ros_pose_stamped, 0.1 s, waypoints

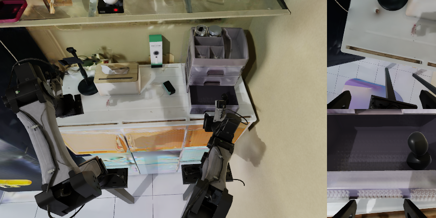R 241 -281 18, 87 -6 -49, -8 -100 -1, 65. L 186 297 202, 40 8 -91, 21 -98 0, 92. Camera -178 -23 779, 52 -3 -85, -6 -100 0
right_pose: {position: {x: 0.2412, y: -0.2810, z: 0.0179}, orientation: {x: 0.862, y: -0.035, z: 0.505, w: 0.015}}
right_gripper: {position: 0.0646}
left_pose: {position: {x: 0.1864, y: 0.2966, z: 0.2020}, orientation: {x: -0.973, y: -0.105, z: -0.206, w: 0.021}}
left_gripper: {position: 0.0916}

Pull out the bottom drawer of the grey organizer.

right_pose: {position: {x: 0.2383, y: -0.2797, z: 0.0158}, orientation: {x: 0.860, y: -0.032, z: 0.510, w: 0.015}}
right_gripper: {position: 0.0888}
left_pose: {position: {x: 0.1867, y: 0.2966, z: 0.2027}, orientation: {x: -0.973, y: -0.105, z: -0.206, w: 0.021}}
left_gripper: {position: 0.0920}
